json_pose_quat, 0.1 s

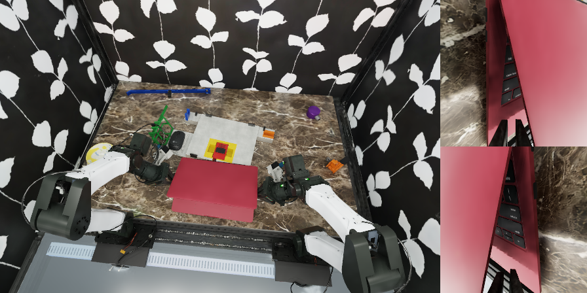R 165 -138 80, 9 69 -72, -11 -71 -69, 7. L 189 163 72, 5 -68 -74, -4 -74 67, 7. Camera -175 -28 909, 54 4 -84, 9 -100 2
{"right": {"position": [0.165, -0.138, 0.080], "rotation": [0.373, -0.925, 0.069, -0.020], "gripper": 0.007}, "left": {"position": [0.189, 0.163, 0.072], "rotation": [0.362, 0.931, -0.010, 0.029], "gripper": 0.007}}

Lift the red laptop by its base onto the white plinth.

{"right": {"position": [0.162, -0.136, 0.084], "rotation": [0.386, -0.921, 0.056, -0.016]}, "left": {"position": [0.191, 0.158, 0.079], "rotation": [0.379, 0.925, -0.021, 0.038]}}
